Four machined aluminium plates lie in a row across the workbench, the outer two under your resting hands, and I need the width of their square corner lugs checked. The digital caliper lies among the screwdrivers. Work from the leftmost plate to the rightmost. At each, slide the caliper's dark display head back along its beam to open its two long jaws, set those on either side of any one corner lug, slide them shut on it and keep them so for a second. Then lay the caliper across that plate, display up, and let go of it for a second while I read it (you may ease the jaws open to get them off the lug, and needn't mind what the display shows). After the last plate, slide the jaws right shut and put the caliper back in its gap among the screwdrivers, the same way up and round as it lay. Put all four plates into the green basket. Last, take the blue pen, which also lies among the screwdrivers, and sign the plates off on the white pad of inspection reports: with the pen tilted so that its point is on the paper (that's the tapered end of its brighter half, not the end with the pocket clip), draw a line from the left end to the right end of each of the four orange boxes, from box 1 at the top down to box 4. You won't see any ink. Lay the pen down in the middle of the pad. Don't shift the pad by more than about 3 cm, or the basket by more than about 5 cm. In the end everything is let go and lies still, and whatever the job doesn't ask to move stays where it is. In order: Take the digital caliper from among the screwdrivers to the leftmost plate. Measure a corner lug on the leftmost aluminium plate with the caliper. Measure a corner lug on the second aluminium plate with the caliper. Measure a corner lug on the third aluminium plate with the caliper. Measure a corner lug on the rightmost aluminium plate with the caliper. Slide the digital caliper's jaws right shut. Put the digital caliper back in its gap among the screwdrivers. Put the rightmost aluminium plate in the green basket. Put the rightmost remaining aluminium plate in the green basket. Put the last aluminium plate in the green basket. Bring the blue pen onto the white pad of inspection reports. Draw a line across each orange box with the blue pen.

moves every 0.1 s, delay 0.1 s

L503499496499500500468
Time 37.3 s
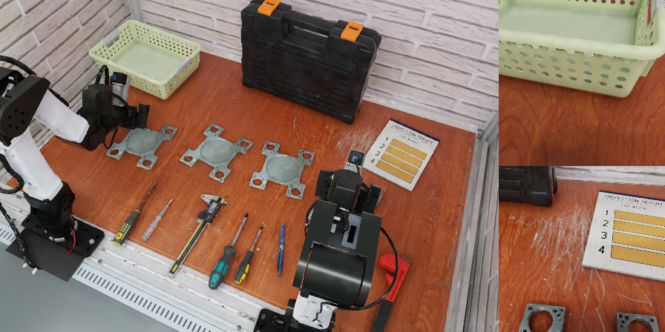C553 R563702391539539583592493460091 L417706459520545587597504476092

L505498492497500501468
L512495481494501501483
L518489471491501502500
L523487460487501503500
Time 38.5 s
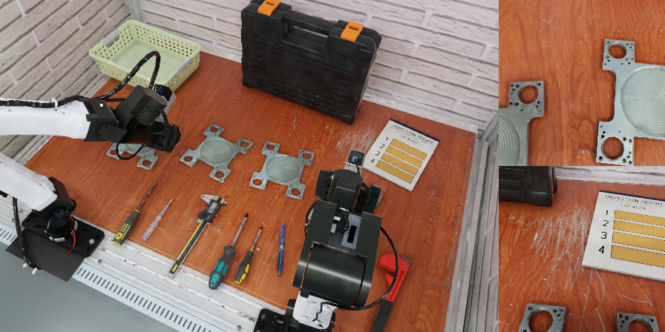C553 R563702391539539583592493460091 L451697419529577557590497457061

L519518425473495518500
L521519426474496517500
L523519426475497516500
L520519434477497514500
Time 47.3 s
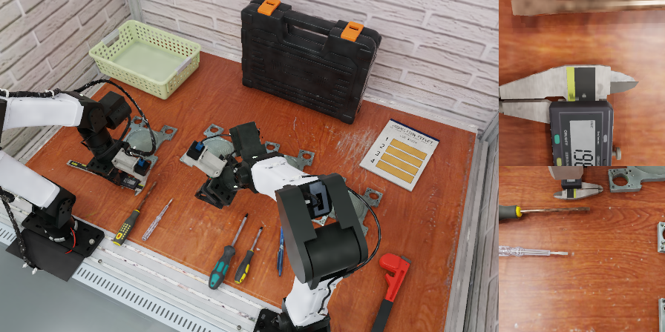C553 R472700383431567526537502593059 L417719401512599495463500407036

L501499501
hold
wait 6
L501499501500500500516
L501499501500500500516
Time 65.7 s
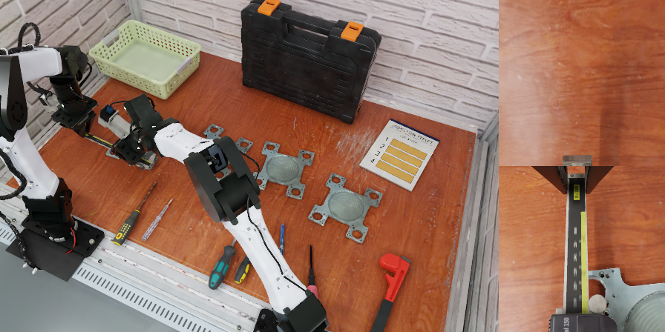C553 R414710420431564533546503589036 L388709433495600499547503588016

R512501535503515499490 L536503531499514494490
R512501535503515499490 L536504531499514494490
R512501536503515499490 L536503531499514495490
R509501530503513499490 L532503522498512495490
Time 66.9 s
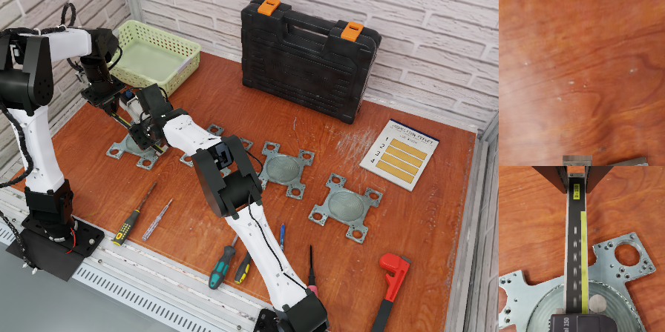C553 R423711435443566549565500576036 L401711453498600502566500576016

R496499505502503501490 L512501492497501496490
R496499504 L510501491497501496490
R496498503 L507501491496500497490
R496499502 L504501491496499497490
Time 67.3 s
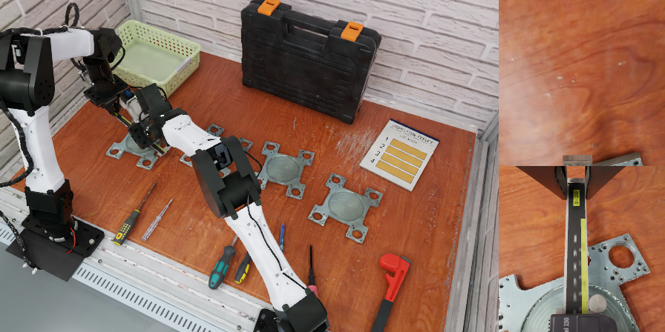C553 R423712436445566551567499574036 L403711454498600503567499574016

R497499501 L503501491496498498490
R497498501 L503501491496498498490
R497498501 L503501491496498498490
R497498501 L503500492496498498490
R498499501 L503500493497498498490
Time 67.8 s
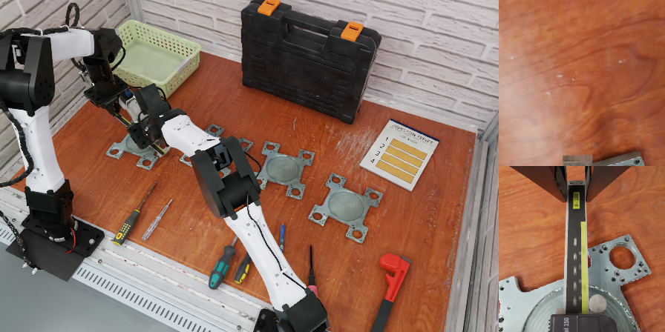C553 R423712436445566551567500574036 L403711453499600502568499574016

R499498502 L503500494498499498490
R499499502 L502500495498499498490
R499498502 L502500495498499498490
R500499501 L501500496
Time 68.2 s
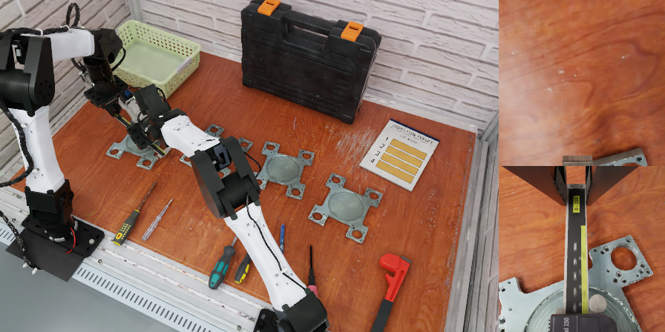C553 R422712436445566551567500574036 L403711452499600501568500574016

R500498501 L500500497
R501498501
R501498501
R501498501
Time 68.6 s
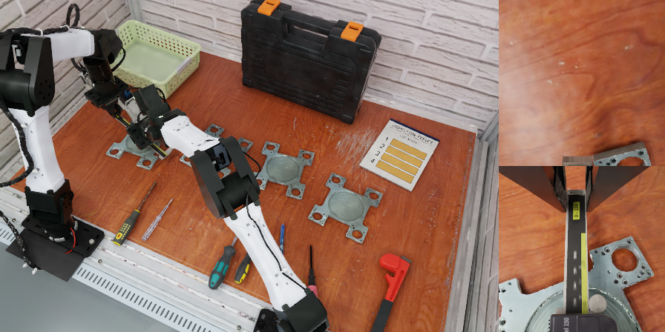C553 R422712436445566551567500574036 L404711452501600499567500574016

R501498501 L498500500
R501498501 L498500501
R501498502 L498500502
R501497502 L498499502
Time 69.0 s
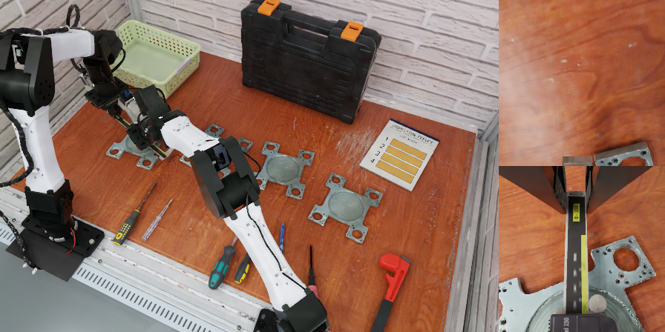C553 R422712436444566551567500574036 L404712451501600499567500574016

R501497502 L498499502
R501497501 L498499502
R500503501500500500490 L498504502500500500490
R500508501499500500490 L497509502
R500513501 L498513502499500499490
R500517502499500499490 L499518503
R501517502 L500518503
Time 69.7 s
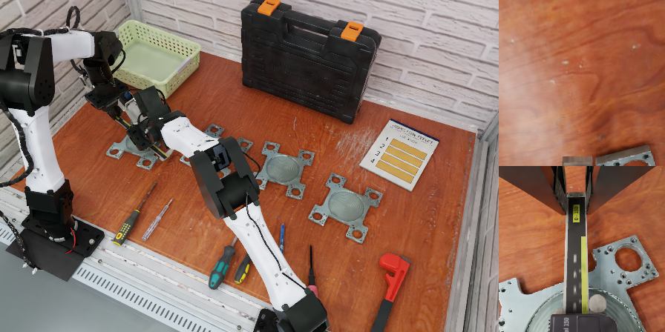C553 R422713436444566550567500575036 L404713451501600499567500575016

R502518501498501498490 L500520503
R503514501498501498490 L501516503
R503510500 L501512503
R503507501 L501508503
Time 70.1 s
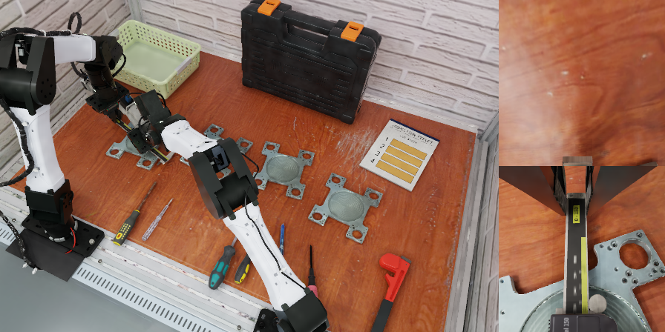C553 R421716436444566550566500575036 L404716451502600498566500575016

R503506501 L501507503
R503506501 L501507503
R503506501 L501507503
R503505500 L500506503
R502503500 L500504503
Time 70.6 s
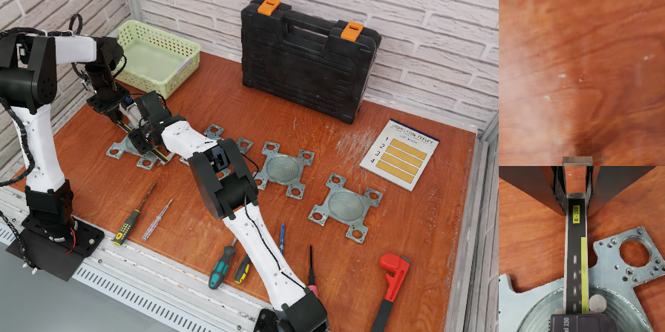C553 R422718436444566550567500575036 L404717451502600498567500575016

L500501502
L499501502
L499501502
L499500502
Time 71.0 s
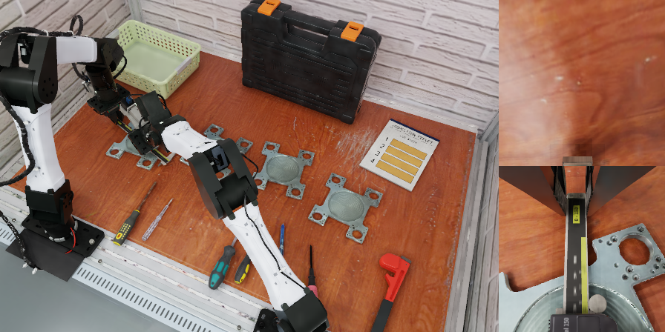C553 R422718436444567550567500575036 L404718451503600497567500575016

L499500502
L499500502
L499500502
L499500502
L498500502
L499500502
R500500500500500500520 L498500502501500500521
R500500499500500500520 L498500502500500500521
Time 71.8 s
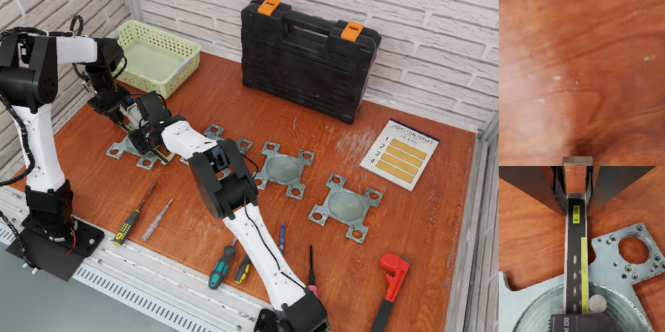C553 R422718436445567550567500574038 L404718451503600497567500574017

R500500499500500500515 L498500502501500500518
L497500502
L497500503
L497500503
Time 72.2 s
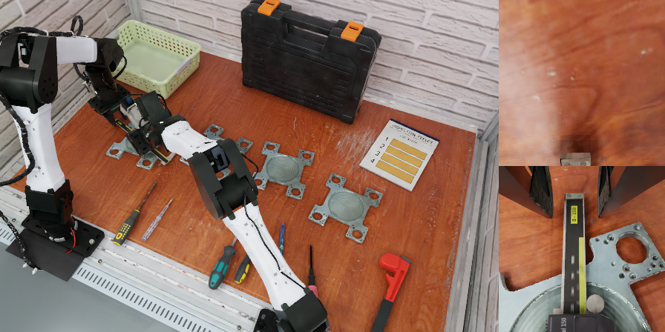C553 R422718437445567550567499574055 L405718451505600497568499573035

L497500502
L498500502
R500501499 L499501502501499502500
R500501500 L500501501502499503500
L501502499502500503500
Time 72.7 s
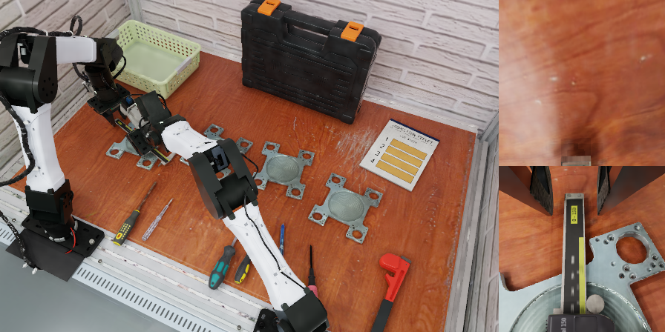C553 R422718437445567550567499574055 L404718451504600497568499574035

L503503498502500503500
L502502498
L503499500
L502498500
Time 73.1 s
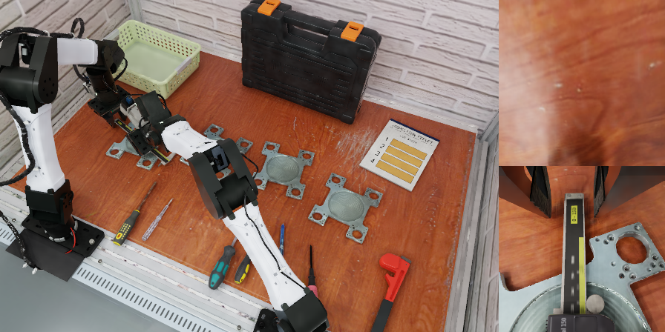C553 R422718437445567550567499574055 L404719451502600498567500574035

L502498499
L502498499
L502497499
L502497500
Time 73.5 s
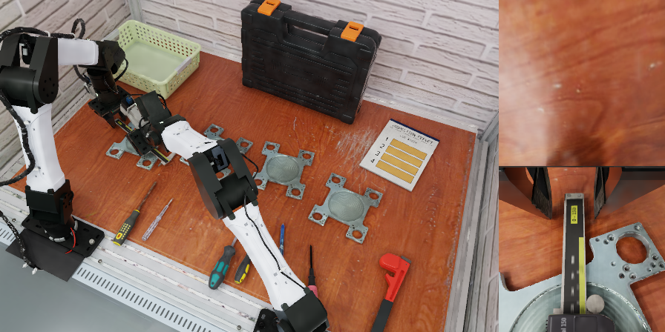C553 R422718437445567550567499574055 L404720451501600498567500574035

L501496500
L501497500
L500497501
L500497501
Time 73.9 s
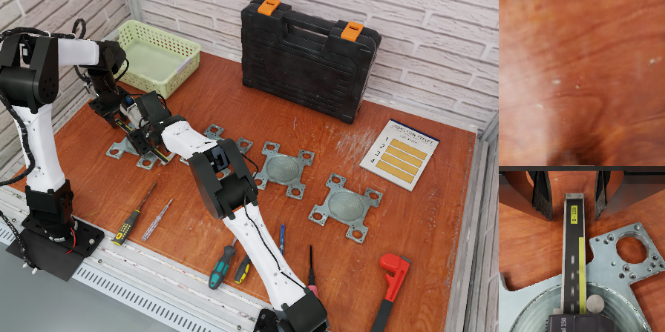C553 R422718437445567550567499574055 L404720451501600499567500574035

L500498501
hold
hold
hold
R500501500500500501465 L500500500500500500465
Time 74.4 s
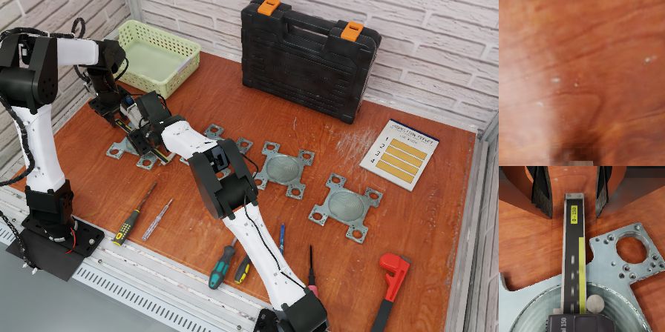C553 R422718437445567550567499574055 L404719451501600499567500574035

R500501499500500501465 L500500500500500500465
R500501499500500500481 L500500500500500500485
R501501499500500500485 L500500500500500500485
R501501499500500500485 L501500500499500499485
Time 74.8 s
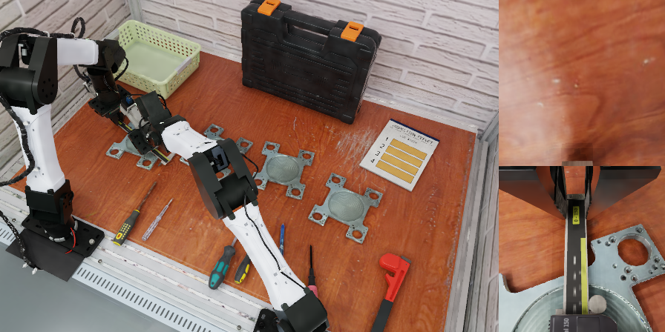C553 R422718437445566550567500574036 L404719451501600500567500574015

R502502499500500500485
R501502499
R501501499
R501502498
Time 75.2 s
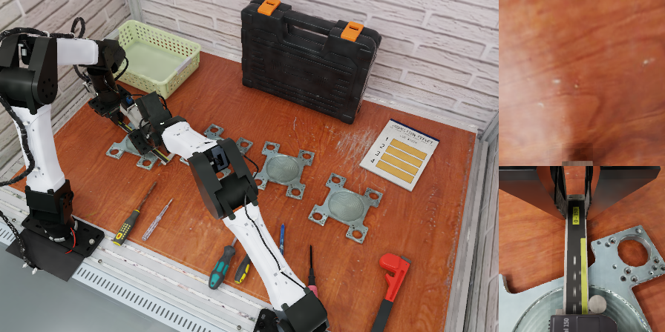C553 R422718437444566551567500574036 L404719451501600500567500574015

R501502499
R501501499
R501502498
R501502498
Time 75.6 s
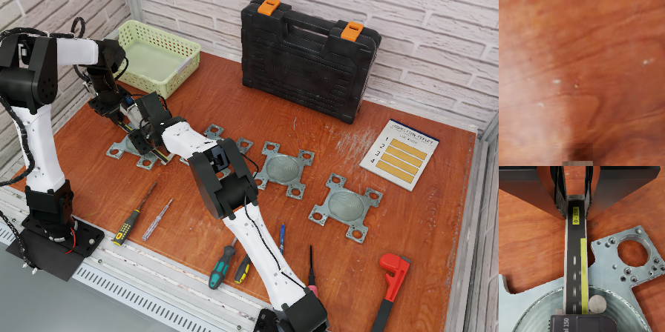C553 R422718437444566551567500574036 L404719451501600500567500574016

R501502499
R501502498
R501502498
R501502498
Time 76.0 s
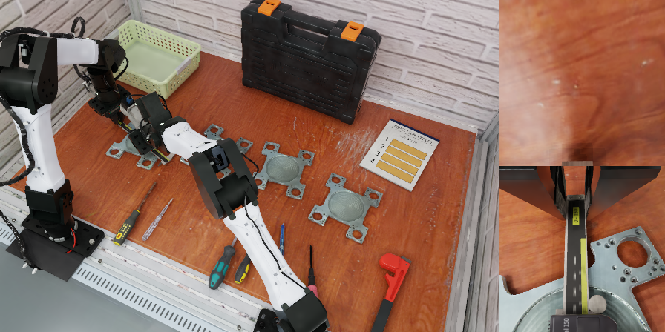C553 R422718437444565551567500574036 L404719451500600500567500574016

R502502499
R502502499
R500493499 L500493499
R498485500500500500490 L500484499500500500490
R500472499 L501471498
R503461497500500501490 L503460495
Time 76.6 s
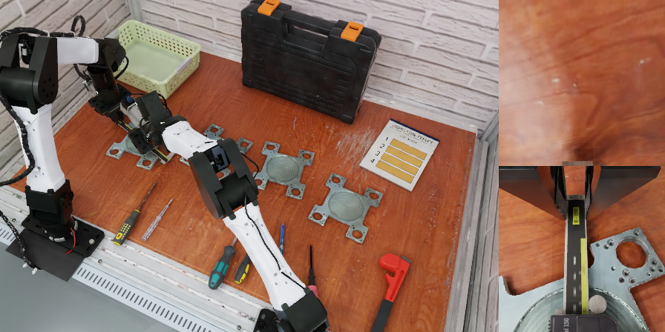C553 R422717437444565551567500574036 L404717452500600499567500574016

R509462491500499501490 L508460488500499501490
R514465486500497501490 L512463482500497502490
R518475481500496502490 L515471476501496503490
R519483479500495503490 L517479474501495504490
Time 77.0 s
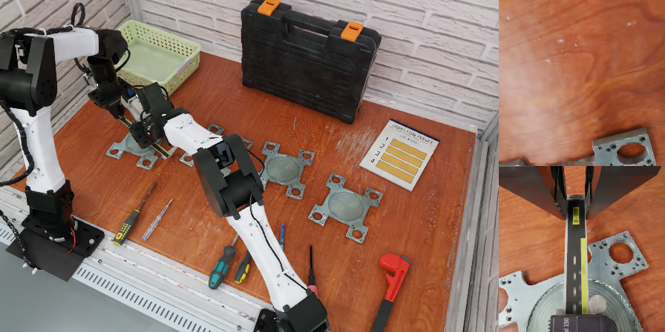C553 R425709434444566549567503574036 L408710449500600496567503574016

R520488477501494504490 L518484472502494505490
R520491475500493504490 L518487469501493505490
R523492473500492505490 L520488465501492505490
R524491472500492505490 L523487463501492505490
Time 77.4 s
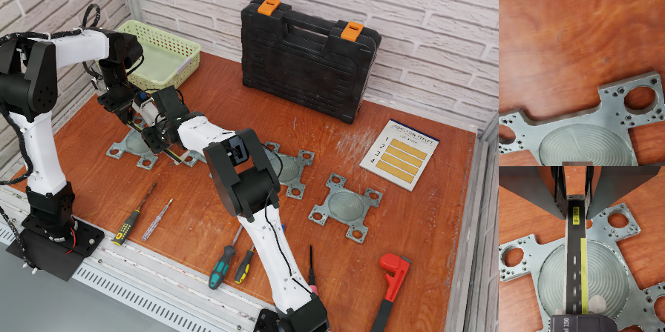C553 R434707426440566546565506576036 L416707441498600493565507576016

R528491468500491505490 L526486458501491506490
R529491465500491506490 L528486456500491506490
R531493463499491506490 L530488453500490506490
R531495462499490506490 L529490452499490506490
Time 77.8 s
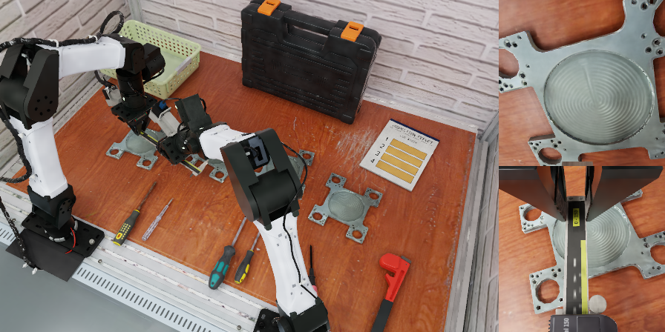C553 R446706416435564540560511579036 L427706429494599490560511579016

R524505468499491505490 L523501459500490505490
R518514475500492504490 L516511466500491505490
R507518486500494503490 L506516479501493503490
R502518494501497502490 L502517490502496501490
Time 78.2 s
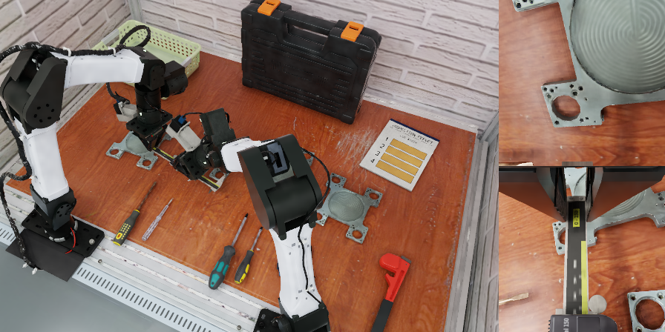C553 R455708406429562533553516583036 L436708417488599488553517583016

R500511501 L501512497
R499507503 L500508500
R499504504 L500504501
R498503503 L500503501
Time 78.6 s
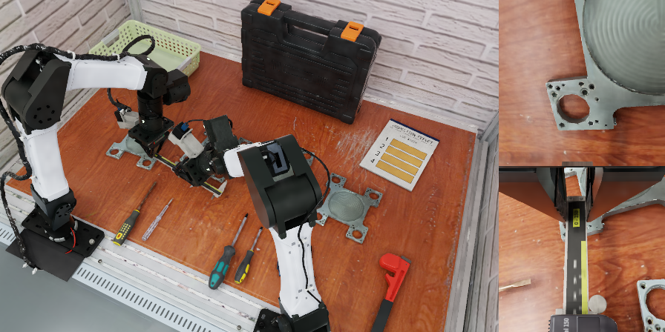C553 R455711404428561532552517584036 L436710415488598487552517584016

R498503503 L500503501
R498502503 L500503501
R499501504
R499499504
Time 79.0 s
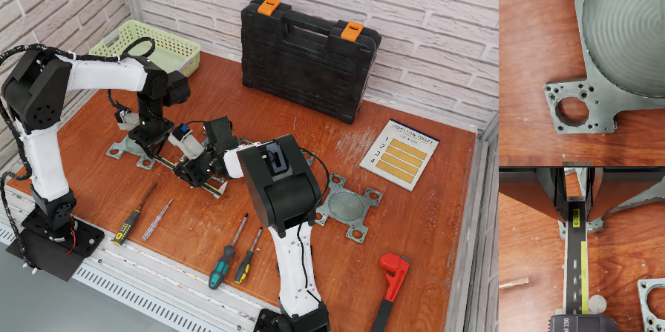C553 R455712404428561532551516584036 L436711415488599488551517584016

R499498503 L500498501
R499497502 L500498501
R499497502 L501498500
R499497502 L501498500
R499497502 L501498500
R499497502 L500498501
R499497502 L500498501
R499498502 L500498500
R500498502
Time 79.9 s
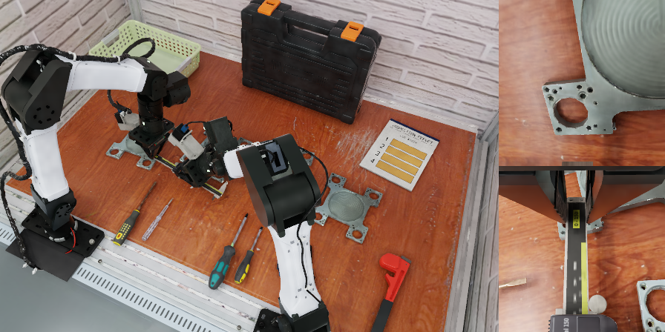C553 R455713404428561532551516585036 L436712415488599488551516585016

R500498502
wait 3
R500504501 L500505500
R500510501 L500510501
R500514501 L500515501
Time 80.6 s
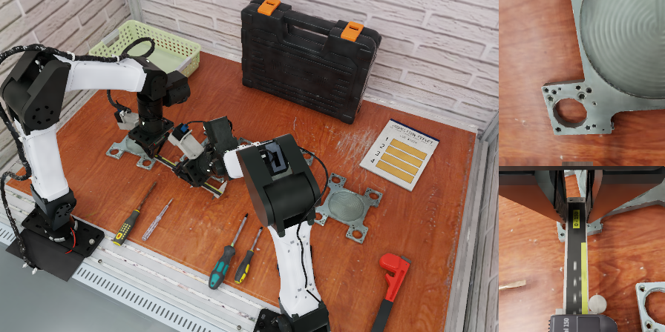C553 R455713405427561533551515585036 L436712415488599489551515585016

R500516501499500499490 L502517501499500499490
R504514500 L502514504
R508512500499500500490 L501511507
R510510500 L501509509
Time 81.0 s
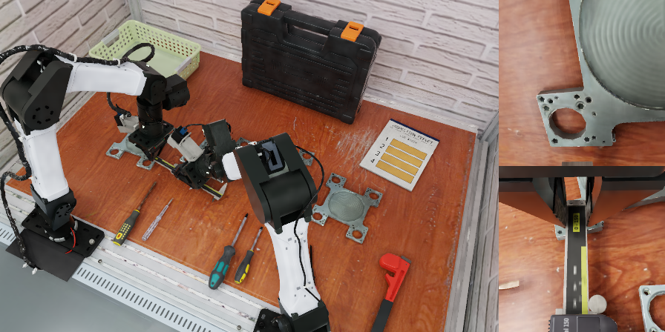C553 R454715405427560533550515585036 L436714415489599491550514585016

R513509500 L501508511
R514507500 L501507511
R514505500498500499490 L500505512
R512505499 L498505510
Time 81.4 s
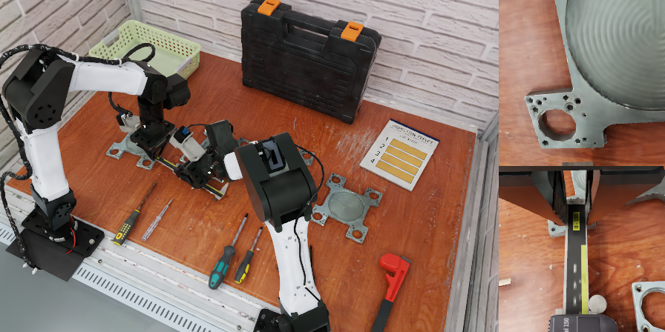C553 R456716406427560533551514585036 L437715417490599491551513585016

R510505498 L497505508
R508505497 L497505507498501502490
R508505497 L497505506498501502490
R508505497 L497505506498501502490
R508505497 L497505506498501502490
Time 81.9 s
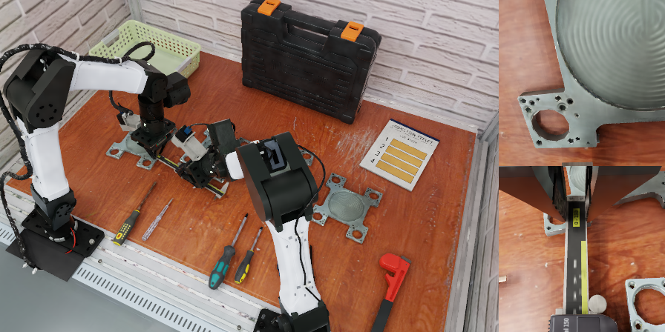C553 R457716407427560533551515585036 L437715418491599490551513585016

R506505497 L496505505
R503503496 L496503502
R501502496 L495502500
R500502497 L496501500
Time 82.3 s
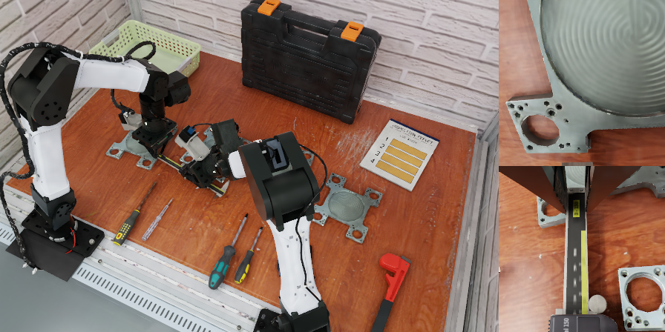C553 R459717407428561533551516584036 L437716419491599489552514584016

R499502497 L496501500
R499501497 L496501500
R499501497 L496501500
R499501497 L496501500
R499501497 L496501500
R500501497 L496501500
R500502497 L496501500
R500501497 L496501500
R499501497 L497501500
R499502498 L497500500499500501490
R499502498500500500490 L498500500
R501502497 L496500501499500500490
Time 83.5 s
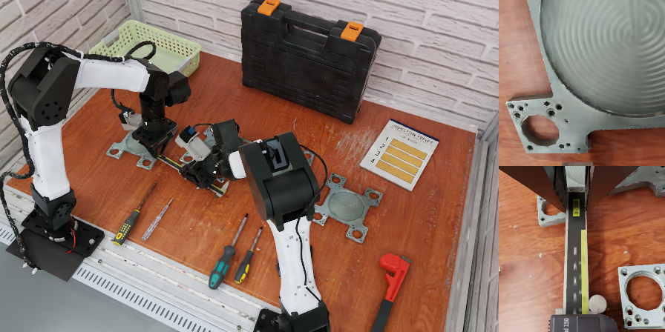C553 R459717407428561533552516584036 L437716419491599488552515584016

R503502496 L494501502
R504503496 L492501502
R504503495 L493502501499499499490
R503502496 L495501499
